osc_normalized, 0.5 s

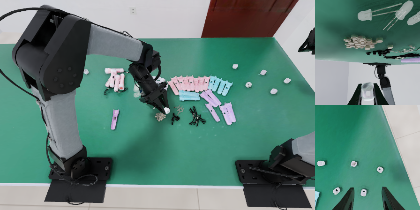R 393 -501 176, 46 -14 -88, -30 -95 -1, 43. L 198 28 66, -54 -56 -63, 71 -70 1, 19. Camera -68 43 522, 53 3 -85, 2 -100 -2

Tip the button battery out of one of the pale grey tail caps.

[0.000, 0.000, 0.000, 0.000, 0.000, 0.000, 0.06, 0.001, -0.002, 0.002, -0.012, -0.002, 0.000, 0.66]
